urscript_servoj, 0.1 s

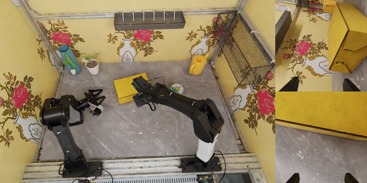R joints 43 106 84 -41 9 14, 348 -17 125, 43 18 -89, 45 -89 4, 60. L joints 11 121 36 83 69 84, 397 223 112, 54 -84 -1, -11 -6 -99, 59. Camera -122 11 919, 55 0 -84, -3 -100 -2
servoj([0.7529, 1.8572, 1.4673, -0.7215, 0.1636, 0.2476]) # right
rq_move(81) # right
servoj([0.1871, 2.1059, 0.6348, 1.4474, 1.1988, 1.4703]) # left
rq_move(85) # left

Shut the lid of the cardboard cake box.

servoj([0.7721, 1.7933, 1.4760, -0.7051, 0.1806, 0.2696]) # right
servoj([0.1871, 2.1059, 0.6348, 1.4482, 1.1978, 1.4720]) # left
rq_move(81) # left
